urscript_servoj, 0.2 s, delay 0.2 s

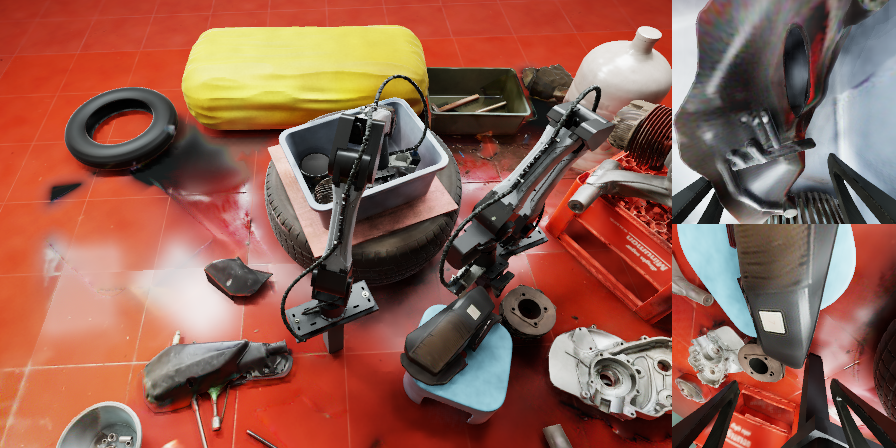R joints 104 70 26 -47 -16 -2, -80 -123 232, -26 -9 -96, 92 27 -28, 93. L joints -40 125 93 -59 9 63, 296 -28 245, -12 -10 -99, -97 22 9, 92. Camera -410 397 1207, 54 -21 -82, -39 -92 -1
servoj([1.8161, 1.2287, 0.4483, -0.8117, -0.2808, -0.0434]) # right
rq_move(2) # right
servoj([-0.6929, 2.1833, 1.6190, -1.0300, 0.1554, 1.0980]) # left
rq_move(3) # left

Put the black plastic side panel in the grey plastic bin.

rq_move(0) # right
servoj([-0.5919, 2.0225, 1.7201, -1.2201, 0.1457, 1.0166]) # left
rq_move(0) # left
